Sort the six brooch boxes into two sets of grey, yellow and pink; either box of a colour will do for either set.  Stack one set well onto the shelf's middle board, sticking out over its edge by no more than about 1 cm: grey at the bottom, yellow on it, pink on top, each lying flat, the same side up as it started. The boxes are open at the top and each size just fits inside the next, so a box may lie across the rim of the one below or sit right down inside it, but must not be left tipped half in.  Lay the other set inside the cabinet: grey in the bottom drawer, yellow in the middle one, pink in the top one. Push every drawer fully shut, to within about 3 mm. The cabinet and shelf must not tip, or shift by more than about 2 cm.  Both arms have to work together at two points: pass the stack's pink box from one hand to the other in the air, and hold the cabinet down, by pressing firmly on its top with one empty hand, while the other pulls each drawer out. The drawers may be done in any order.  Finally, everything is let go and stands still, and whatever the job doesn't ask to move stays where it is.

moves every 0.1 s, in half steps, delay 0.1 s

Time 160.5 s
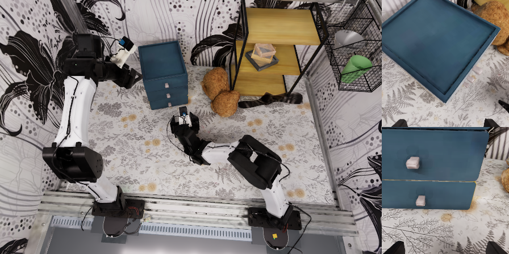C563 R490711372480529594598498521069 L447658386547568556577499437069

hold
hold
hold
hold
hold
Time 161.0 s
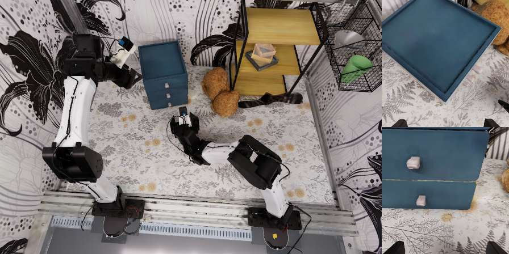C563 R490711372480529594598498521069 L446658386547568556577499437069

hold
hold
hold
hold
hold
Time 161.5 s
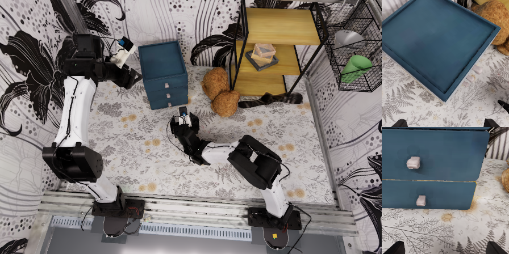C563 R490711372480529594598498521069 L446658386547568556577498437069

hold
hold
hold
hold
hold
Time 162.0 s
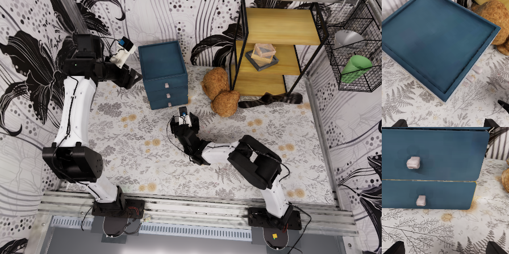C563 R490711372480529594598498521069 L446658386547568556577498437069

done
